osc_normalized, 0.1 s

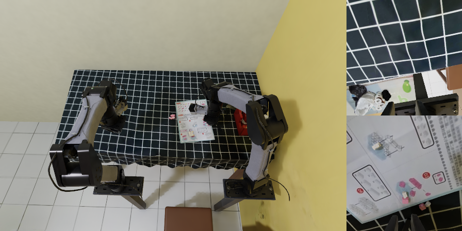R 309 -133 39, -1 -1 -100, 95 -32 0, 16. L 201 293 137, -1 0 -100, -25 -97 0, 25. Camera -174 30 879, 52 2 -85, 3 -100 -1

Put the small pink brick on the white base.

[0.002, 0.000, -0.011, 0.000, 0.000, 0.000, 0.62, 0.000, 0.000, 0.000, 0.000, 0.000, 0.000, 0.43]
